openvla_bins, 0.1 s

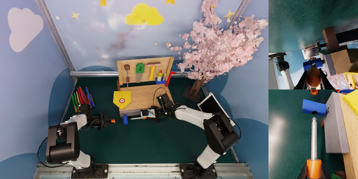R 76 182 877, -73 36 59, -12 -90 41, 22. L -143 208 867, 84 12 54, -12 -91 40, 23. Camera 897, 1 -63 -77

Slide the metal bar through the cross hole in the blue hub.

128 129 130 129 127 129 0 128 128 128 128 128 128 1
